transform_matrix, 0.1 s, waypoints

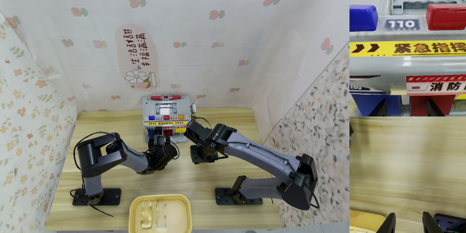R 127 -133 128, 10 13 -99, 14 -98 -11, 35. L 282 40 57, 96 0 -29, 0 -100 1, 50. Camera -163 -25 898, 55 -1 -84, -1 -100 0
right matrix: 0.985 0.139 0.100 0.127 0.126 -0.984 0.126 -0.133 0.116 -0.111 -0.987 0.128; gripper: 0.035
left matrix: 0.288 0.002 0.958 0.282 0.006 -1.000 0.000 0.040 0.958 0.005 -0.288 0.057; gripper: 0.050

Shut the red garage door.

right matrix: 0.985 0.140 0.106 0.128 0.126 -0.984 0.126 -0.133 0.122 -0.110 -0.986 0.128; gripper: 0.036
left matrix: 0.300 0.029 0.954 0.290 -0.010 -0.999 0.034 0.042 0.954 -0.019 -0.299 0.046
